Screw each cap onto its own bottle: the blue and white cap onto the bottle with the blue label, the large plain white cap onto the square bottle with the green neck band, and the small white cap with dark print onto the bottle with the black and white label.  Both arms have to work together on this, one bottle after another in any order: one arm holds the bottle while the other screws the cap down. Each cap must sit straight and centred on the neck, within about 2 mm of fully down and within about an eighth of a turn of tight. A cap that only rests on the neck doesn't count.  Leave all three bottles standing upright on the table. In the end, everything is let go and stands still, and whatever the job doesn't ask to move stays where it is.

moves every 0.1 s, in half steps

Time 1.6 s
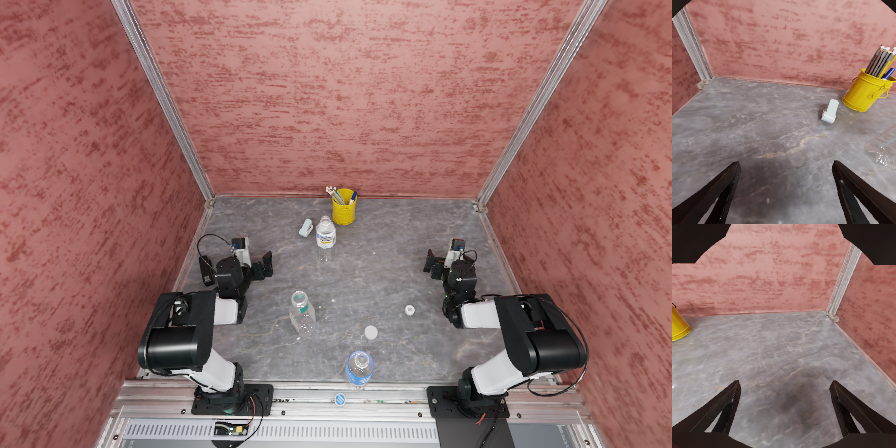C551 R593694378515528595599497485091 L438697379510534594599487495091

R494504494494496498463 L508498499502504500500
R489508491486492495463 L516496497502508500500
R479514481475486492481 L528492494506514500500
R472514476467480488500 L537486491508520501500
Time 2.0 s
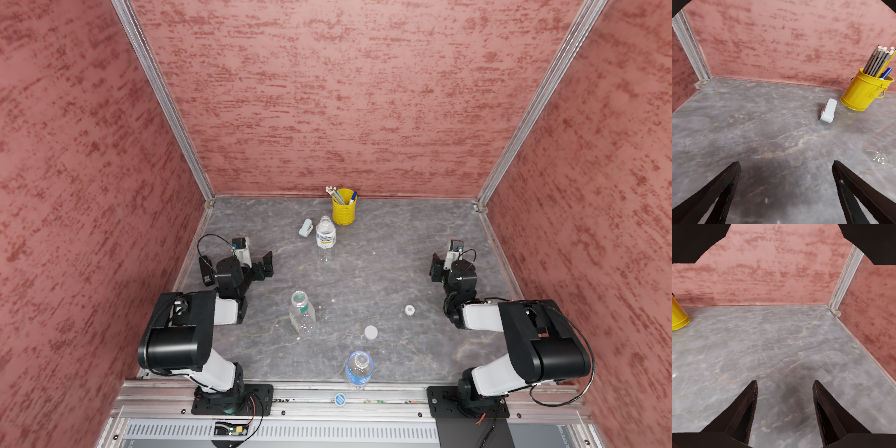C551 R592696375514535593599494488055 L439698378512534593599486493091

R466516472461476487500 L547482489512526501500
R460520469457472487500 L551476490514528501500
R459528463453472485500 L553470490516530501500
R461534457451472486500 L553468490518530503500
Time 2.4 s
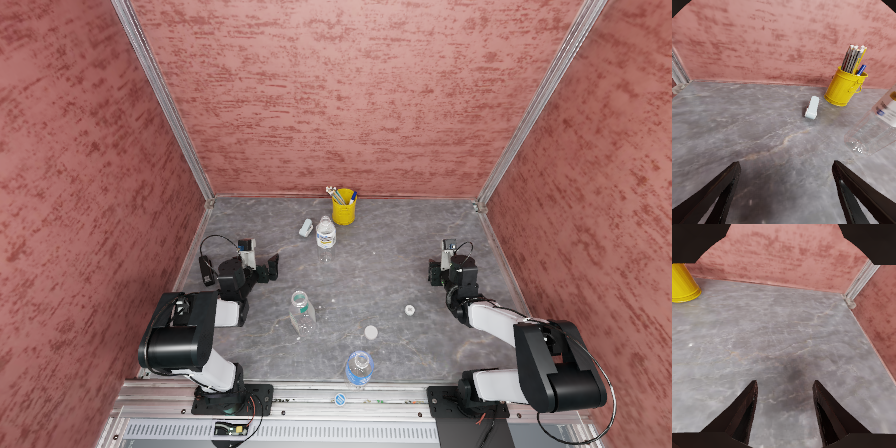C551 R587697371506551586599488501055 L445697377522531592597486481091

R461532455449470486500 L553468488518530503500
R462526453451470486500 L553468488518530503500
R462522449451470486500 L553468488518530503500
R464520446453470485500 L553468486518530501500
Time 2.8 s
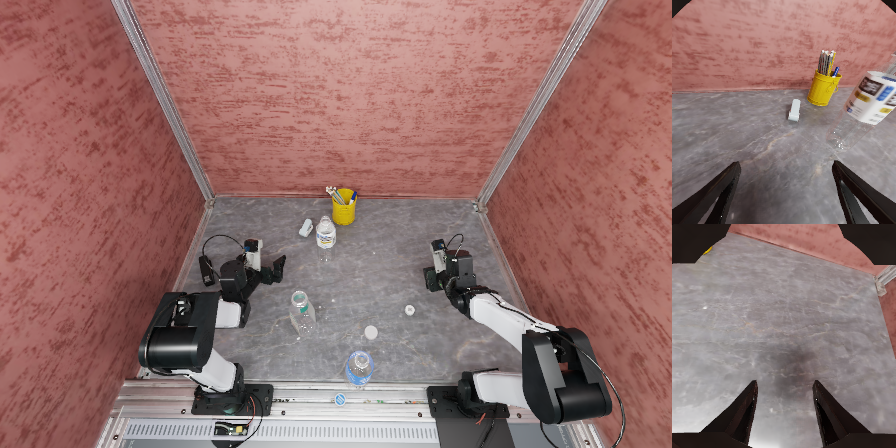C551 R582701365499570572597483517055 L452694376534526590594488468091

R466518442451472487500 L553470486516530501500
R468514442453472487500 L553474484516530501500
R468512440451472487500 L553474484516530503500
R469516438451472487500 L553474484516530503500
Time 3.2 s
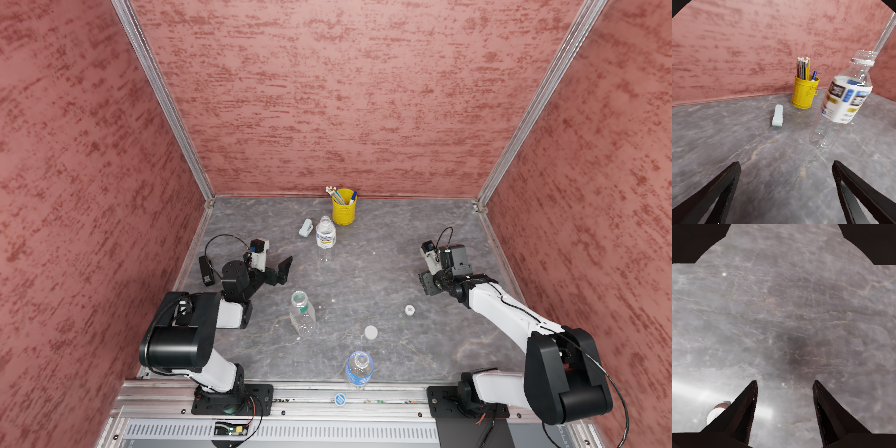C551 R577701359496583556593483533055 L459691374545521587589490456091

R471520436449472486500 L553478486516530501500
R473522434447472486500 L553478486516528501500
R473518434447472486500 L553480488516528501500
R475514434449472488500 L553478490516528501500
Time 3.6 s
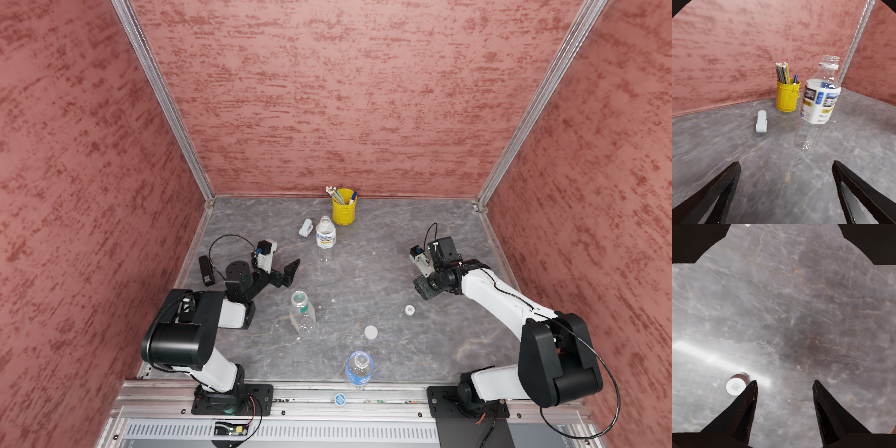C551 R573704352496594535587486548055 L466690372555517581583492445091

R475514430449472488500 L556478496516530501500
R475514430449472488500 L558476500518530501500
R473516430449472488500 L561478510518528501500
R473516436453474489500 L559482512518524501500
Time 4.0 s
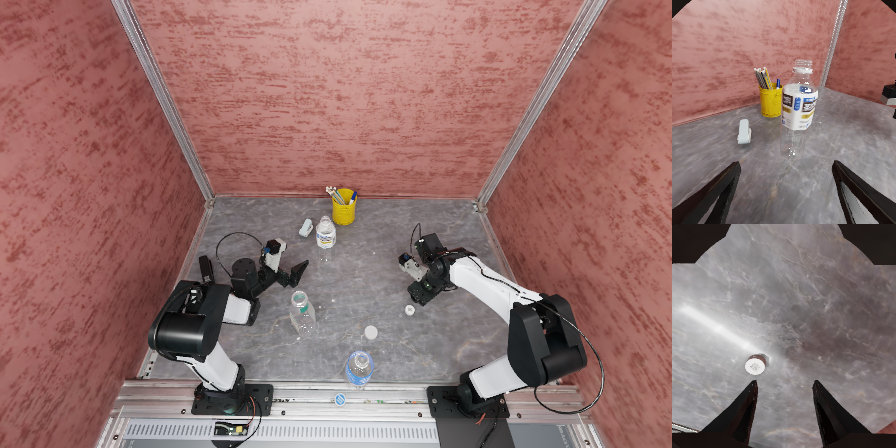C551 R569706346498599516580492560055 L473688372564514575576494436091

R480514443461478491500 L549484513516518501500
R487512457471484494500 L537486515514512499500
R490508469482490497500 L527488516512508499500
R492506478488494499500 L523492518510506499500
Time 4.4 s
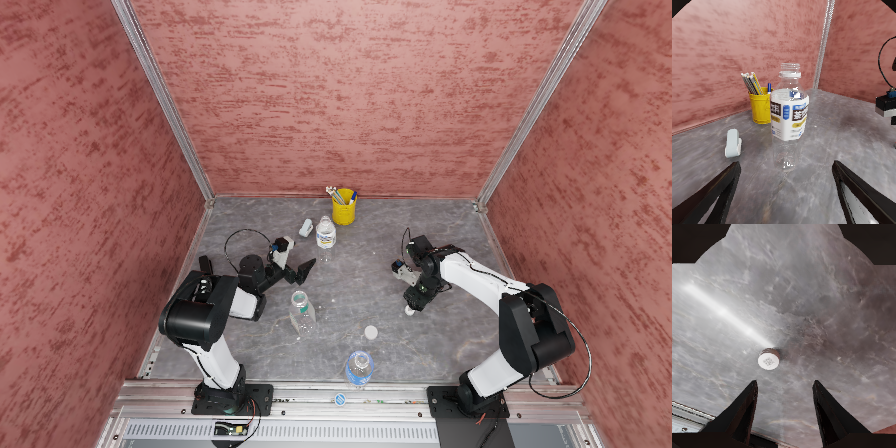C551 R567708341501600503574497567055 L479688374569511571572497430091

R491506483492494501500 L521494517508506499500
R491508485492496501500 L519494517508504499500
R491510485492496501500 L519494517506504500500
R493512482490496501500 L519496517506502500500
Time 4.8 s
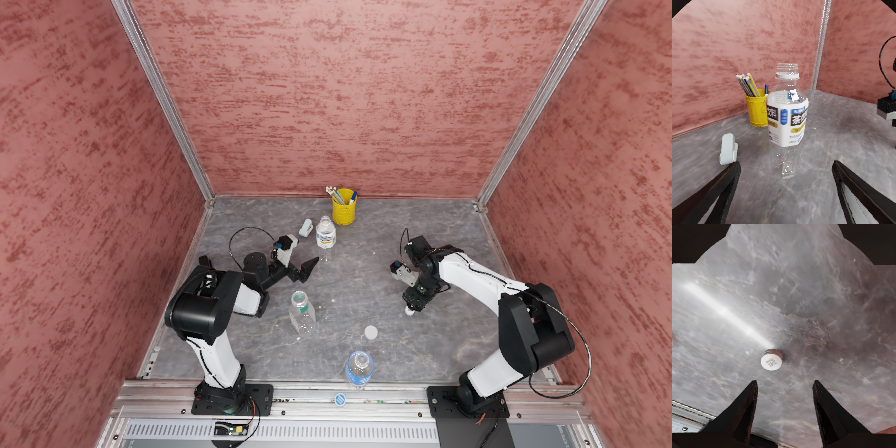C551 R566709341501600503573497568055 L482688376571510570570498429091

R493514482490496499500 L515496515506502500500
R495512482490496499500 L511498511
R497510482492496499500 L505496508
R499508482492498499500 L504494506
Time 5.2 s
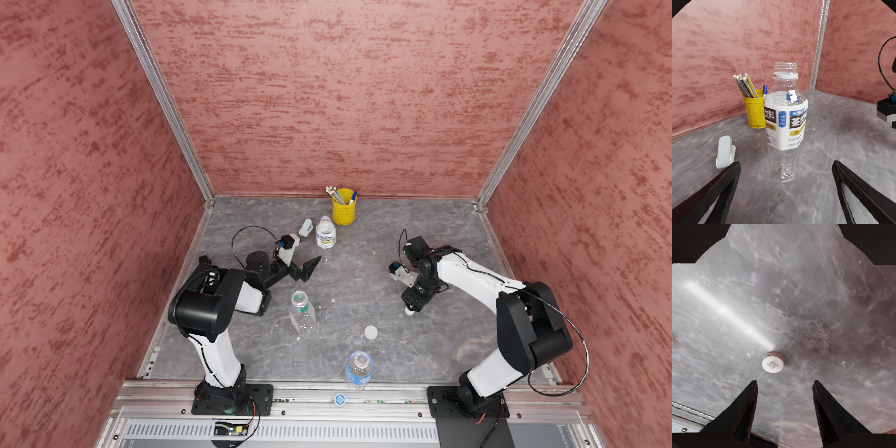C551 R565709341501600503573498568055 L483689377572510569570498428091

R499508482492498499500 L504492506
R501508480490498499500 L504494506
R501506482492498499500 L502494506
R501506486494500500500 L502498504
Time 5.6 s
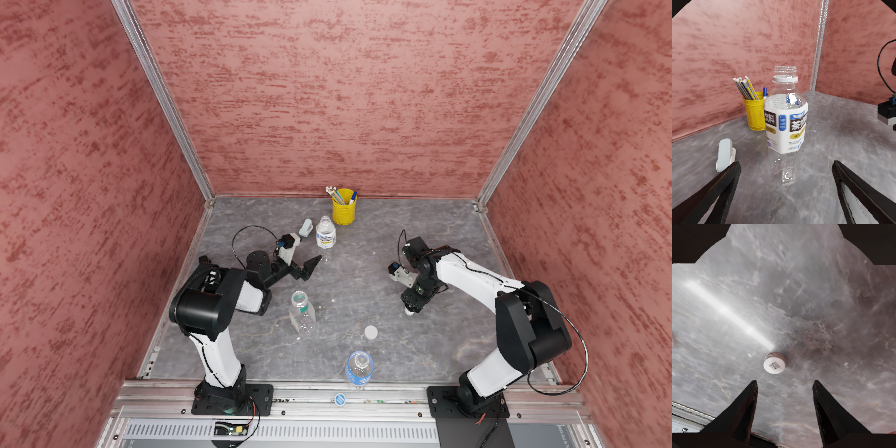C551 R565710340501600502573499569055 L483688378572508569570499428091

R501502488
R501500492
hold
hold
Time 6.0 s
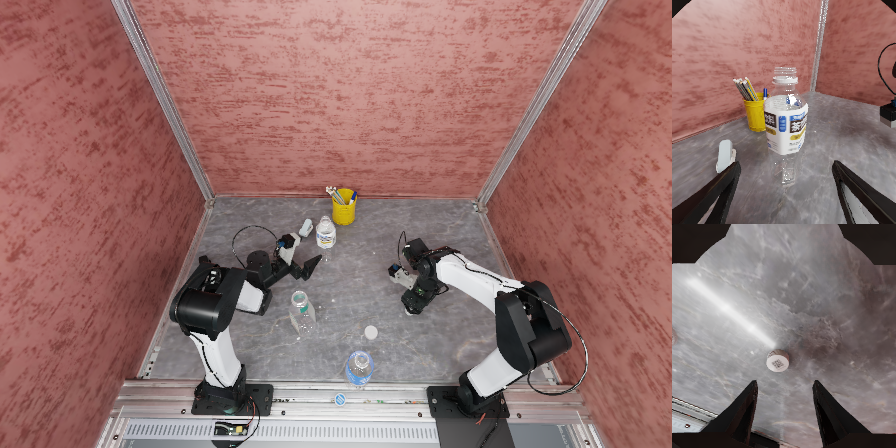C551 R565710339500600500573500569055 L483688378572508569570499428091

hold
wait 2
R494512500 L517514519502500498500
R488522499 L535526536
R486530497 L543532543504500496500
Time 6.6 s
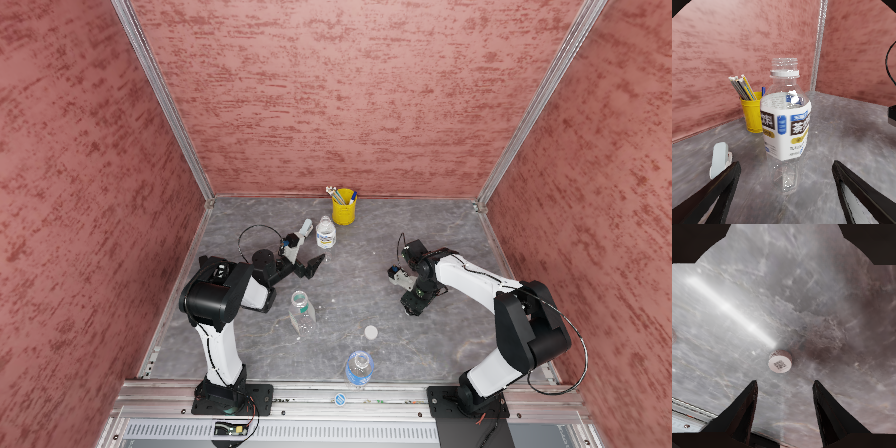C551 R564712338501600499572500570055 L487691381572508569569500427091

R486526501 L528516530
R490522507 L518504525506496496500
R493518511 L516498525506496496500
R495520508 L518504525504498496500
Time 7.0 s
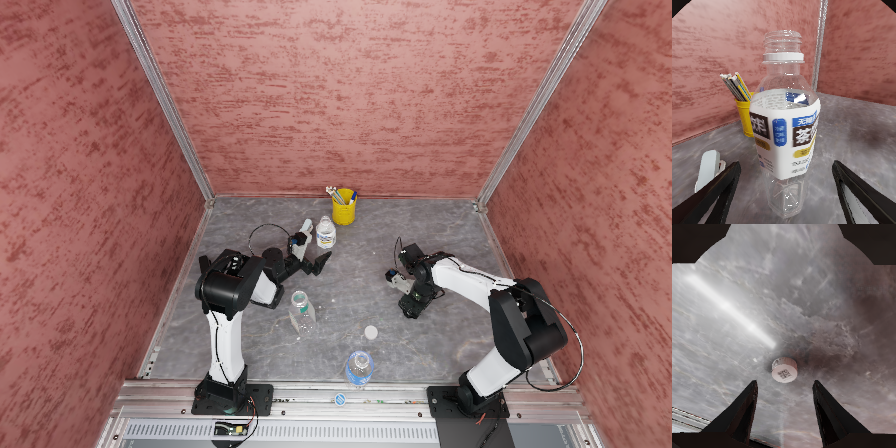C551 R563715337501600499571500570055 L491693385572505569569501428091

R494518506 L518512521
R494516506 L511512515
R495514508 L511508513
R494514506 L511508511
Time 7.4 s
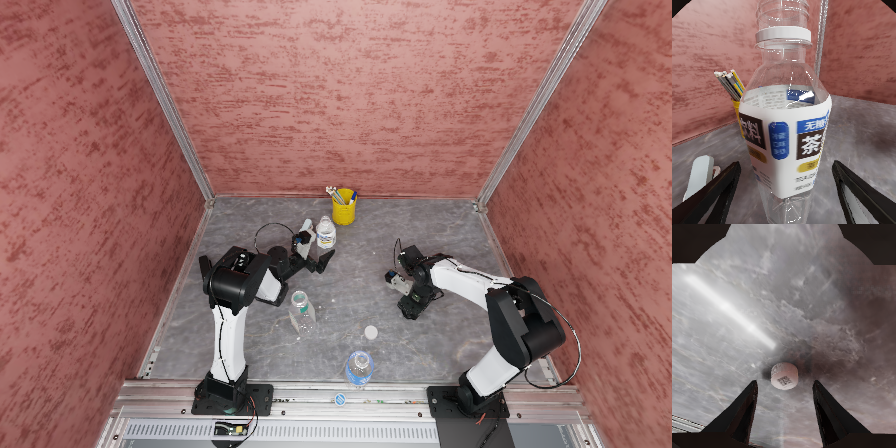C551 R563717337501600499571500570055 L494695389572505569569502428091

R494514506 L511508511
R494512504 L509510511
R494510506 L507508508
R496508504 L502506504
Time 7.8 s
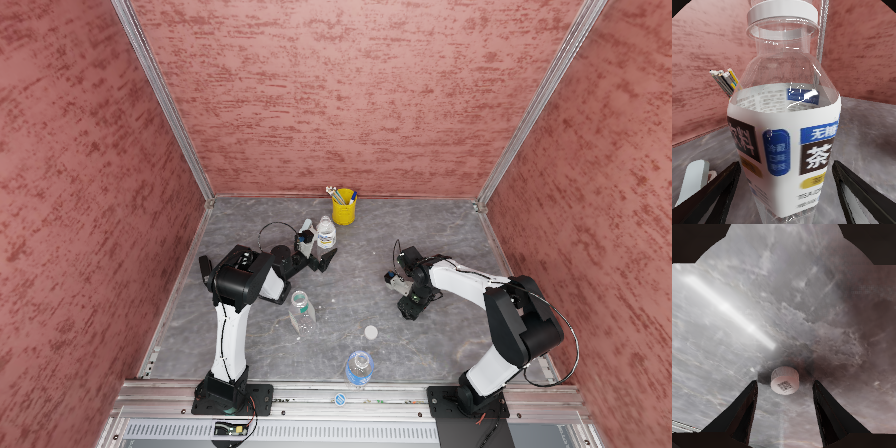C551 R563718337501600499571500570055 L496696390572504569569502428091

R496506504 L500504500
R496506504 L498504500
R496506504 L498504500
R498504504 L500504500
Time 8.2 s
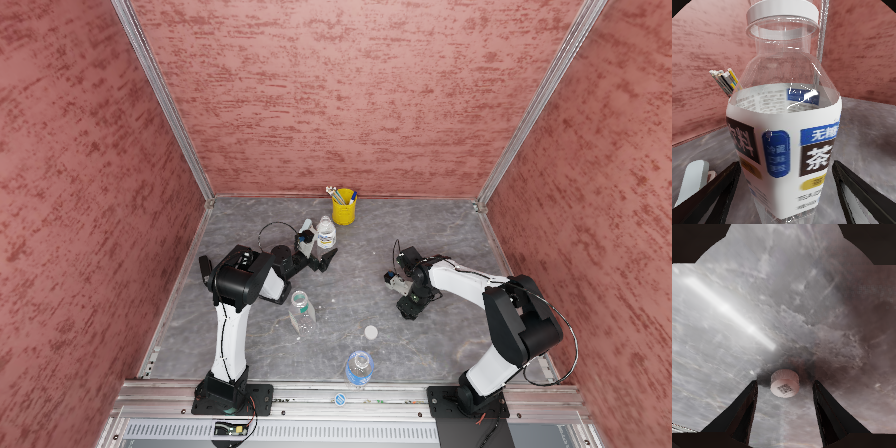C551 R563718338500600500572500570055 L496696390572504569569502428091

R498504502 L498504500
L500504500
hold
hold
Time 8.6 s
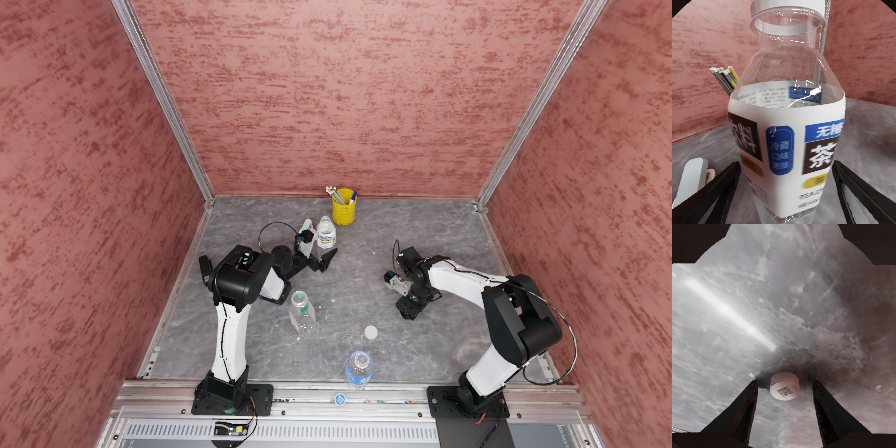C551 R562719338500600500572500569055 L496697390572504569569500428091

hold
hold
R502500500500498498460 L500500500500500498460
R502500500500498498460 L500500500500500498460
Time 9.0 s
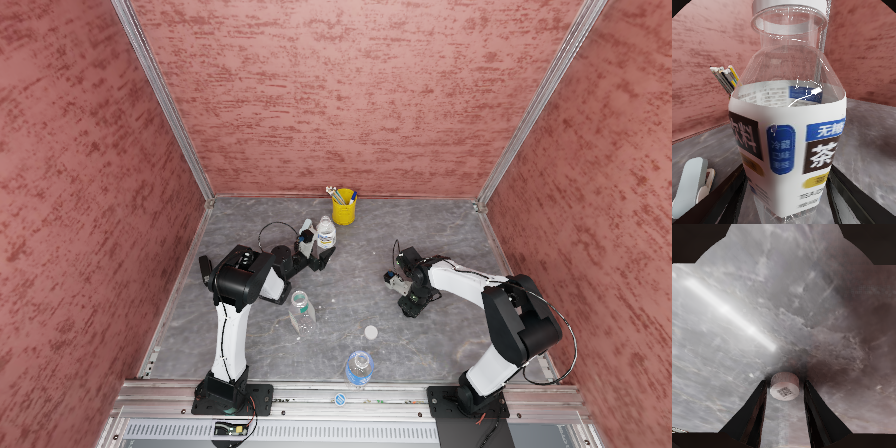C551 R562719338500600500572500569036 L496697390572504569569500428072

R502500500500498500465 L500500500502500500460
R504498502500500498472 L500500500500500500460
R504498502500500498472 L500500500500500500460
R504498502500500498472 L500500500500500500460
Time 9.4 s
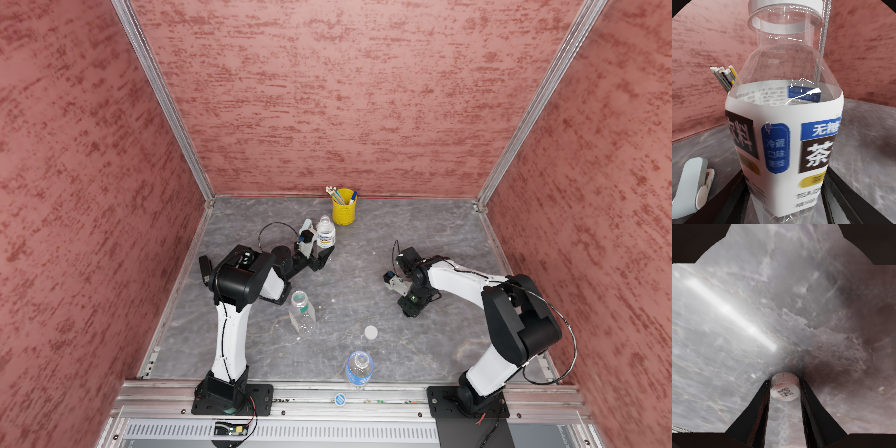C551 R562719338500600499572501569029 L496697390572504569569500428062

R504474502 L500488500
R502448502 L500476500
R491424517504498502490 L506472500502502504490
R480406534511494507490 L512468501504504506490
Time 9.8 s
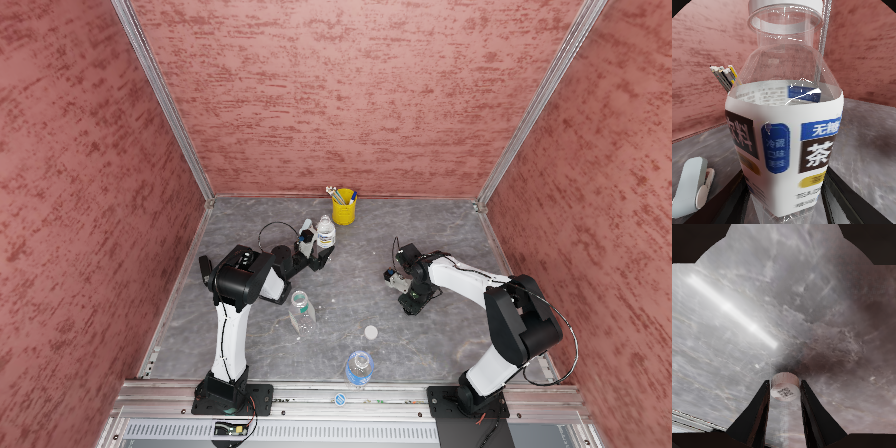C551 R562716338501600497572501569029 L496697390572505569569499428062

R475400540515492509490 L518462501507506508490
R473404540515490511490 L520462503511506509490
R469408538513488511490 L520464501513508511490
R465410541513486511490 L520466501513508511490
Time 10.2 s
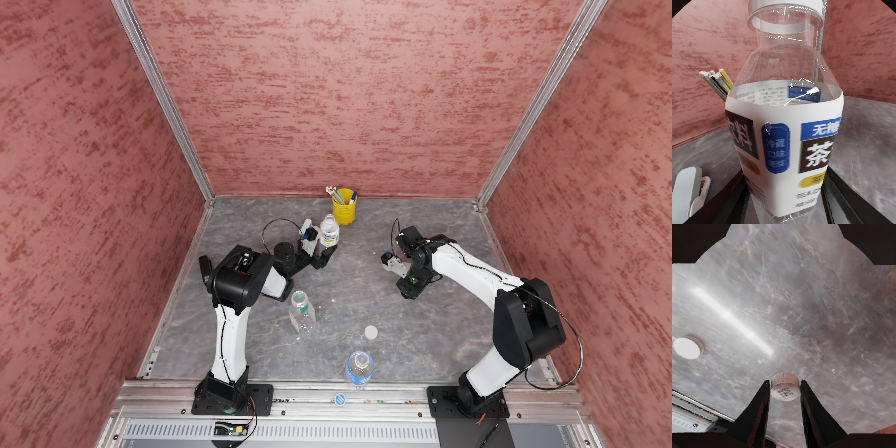C551 R558703346497600505570498571029 L498696391573507568568502427062

R461412541515484513490 L520468501513508511490
R459418541513484515490 L522466498515508511490
R457426539511482515490 L524466498515510511490
R455428541511482515490 L524466498515510511490
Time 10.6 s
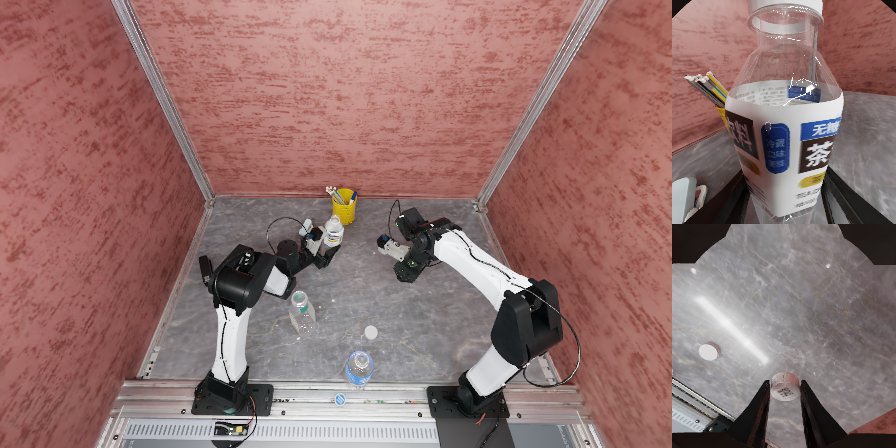C551 R553690353491599513566496575029 L501696391574509566566508425062

R453428543513480515490 L522466498515510511490
R453426543515480515490 L522466496515512511490
R451424544515478515490 L524466496515512511490
R451424544517476515490 L524466496515512511490
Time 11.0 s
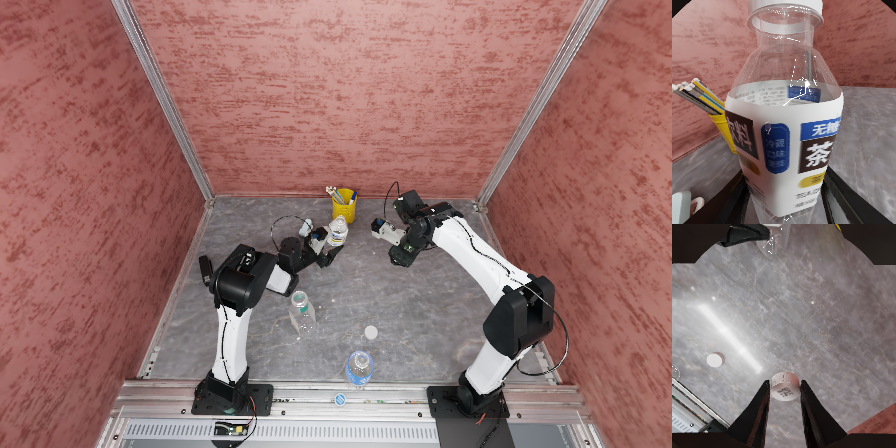C551 R547678362484596521560492580029 L504696392576510564562515423062

R451424544517476515490 L524466496515512511490
R451426544519470513490 L526468494515512511490
R449424544521466513490 L526468494515512511490
R456438533519468511490 L524470494515512509490
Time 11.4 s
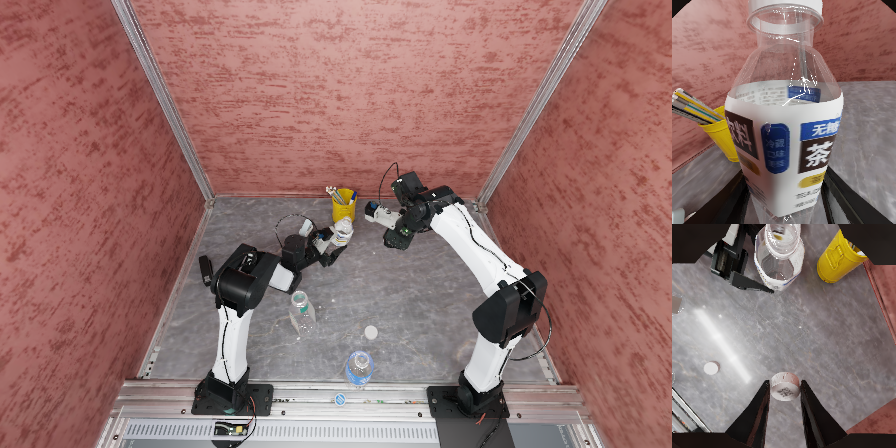C551 R542668370477593528552487585029 L507696392578512562559520422062

R460444527519464507490 L526470496515512511490
R462448525520458503490 L528472496517512513490
R462450525522452500490 L532474496517514515490
R465456521524448498490 L532478494515514515490
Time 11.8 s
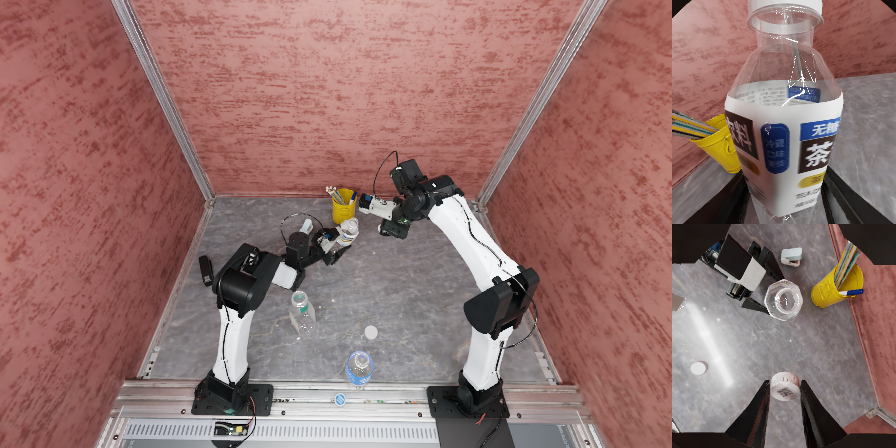C551 R537661375472590532537479591029 L511695392580513559554528421062

R474470508533418484490 L532480494515514515490
R480478503542390469490 L532484494515514515490
R484484499549372460490 L530486494515516515490
R486484501549372460490 L528488494513514515490
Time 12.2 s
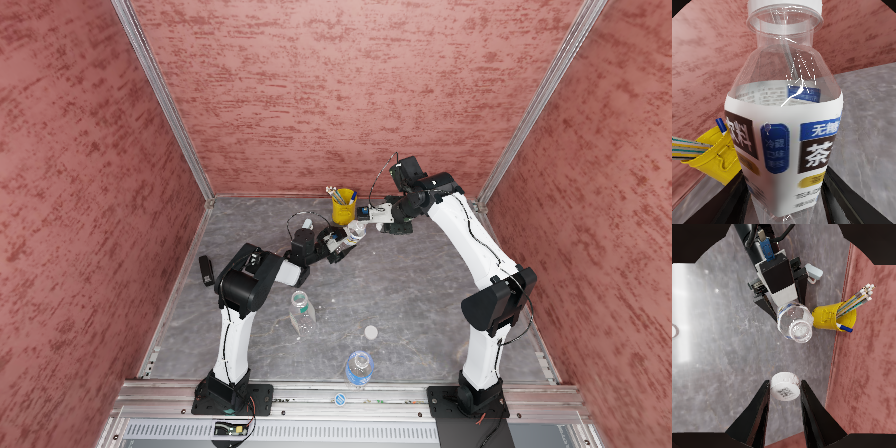C551 R536659376469589533485461591029 L516693392582515555547537420062

R486486501544390467490 L522492494511512513490
R484490503531424480490 L520496493507512512490
R482496505519454491490 L520496493507512510490
R480502507512474499490 L520496493507510510490
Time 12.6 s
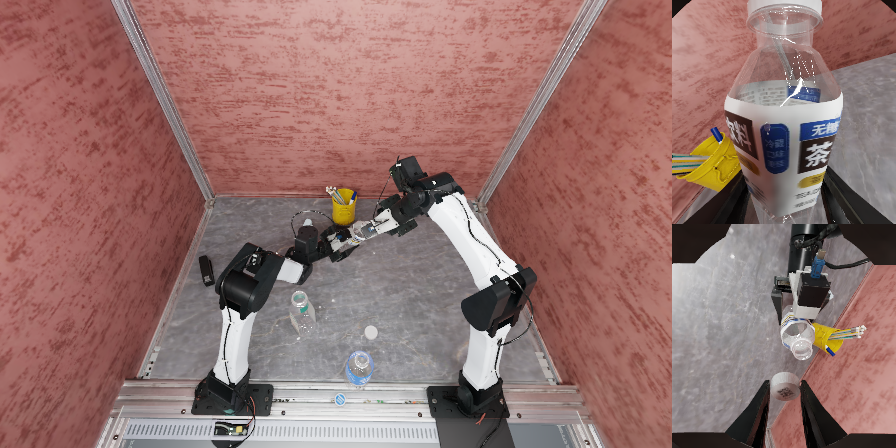C551 R535659376469589533450455574029 L519693392583517553542543420062

R481504509508486503490 L518498493507510510490
R480502507504490504490 L514500493505508508490
R482494505504492506490 L508500495502506504490
R482490505504494506490 L504498496500506502490
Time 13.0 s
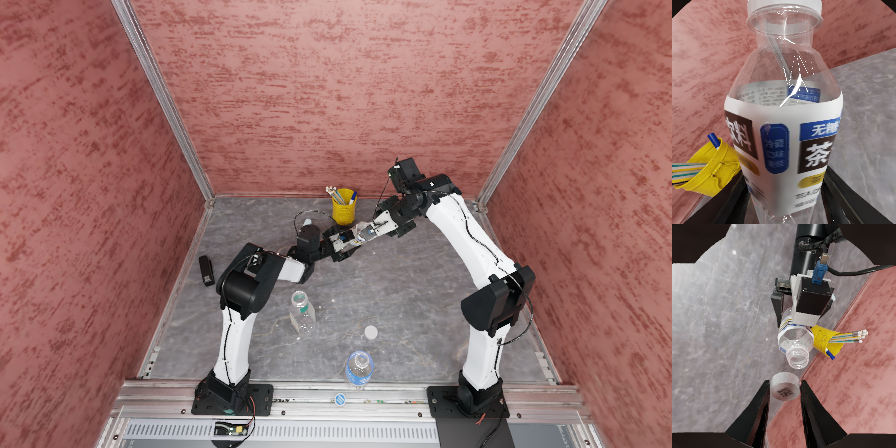C551 R535661377469589532447456572029 L520693392584517552540546420062

R484490505504494506490 L504498496
R484490505505496508490 L504498496
R486490505504496506490 L504498496
R488492503504498506490 L502498496
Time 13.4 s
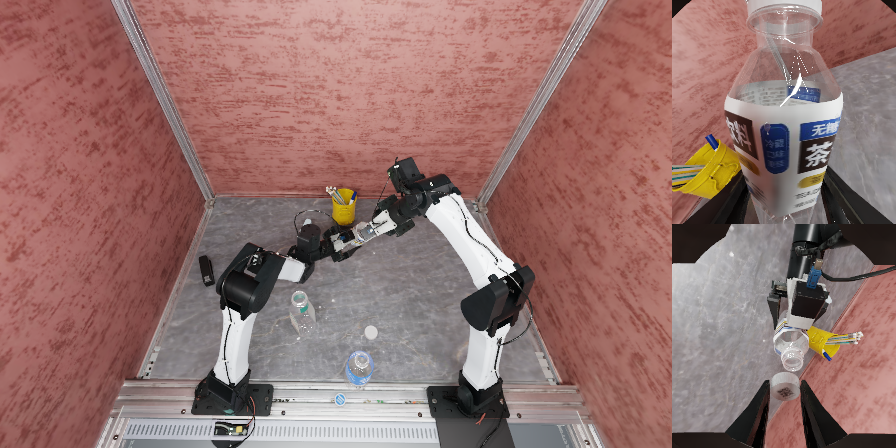C551 R534660377467589533447454571029 L521693392584518551539546420062

R494494500
R498496500
hold
R504498498 L500496502
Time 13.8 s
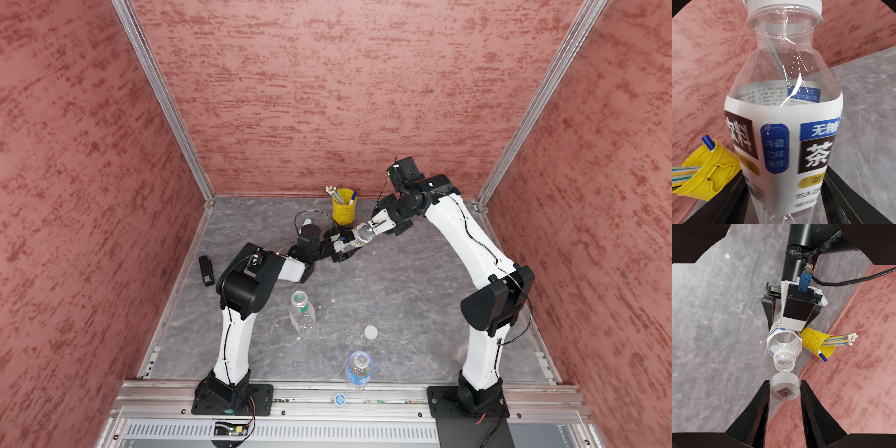C551 R533660378465587534447452570029 L521693391585519549537545419062

R504500496 L500494502
R504500496 L500496502
R504498496
R504494498
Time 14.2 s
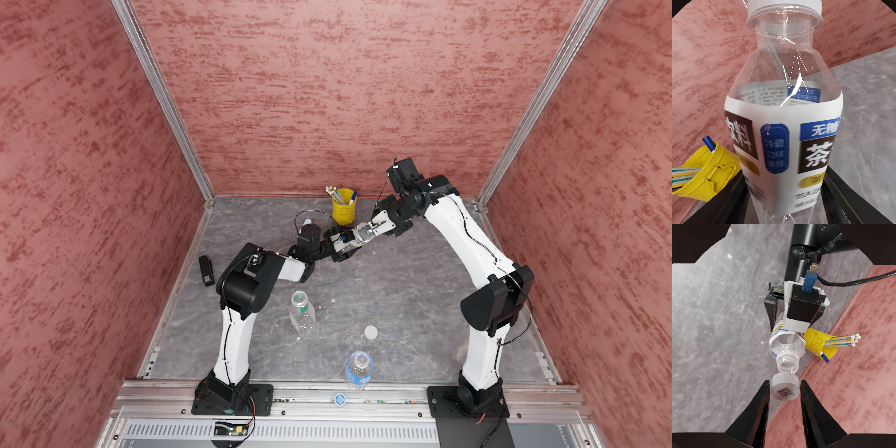C551 R533661378466588533446453570029 L521693391585518549537546419062

R502492498
R502492498
R498500504
R493506511
R489514513
R487522515
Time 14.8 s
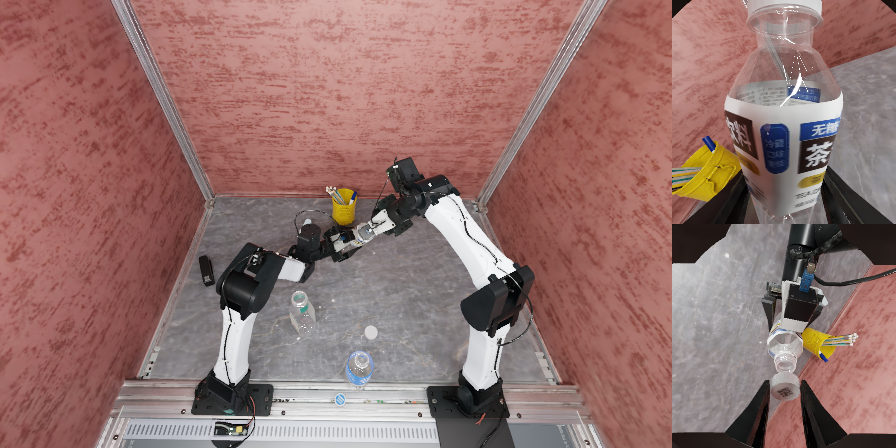C551 R532660378465587534447452569029 L521693391585518549537546419062

R489522513
R491526513
R491528513
R489534513
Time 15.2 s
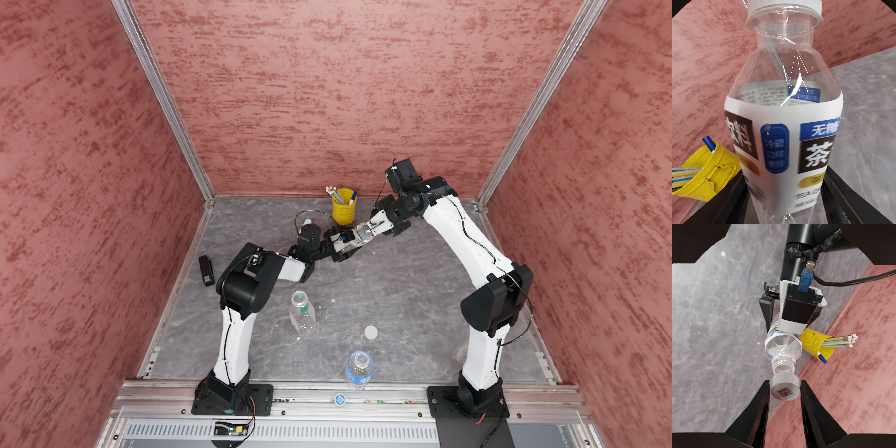C551 R531662379465587535447451569029 L521693391585518549537546419062

R489534513
R487532515
R491530513492510501490
R493528511488520505490
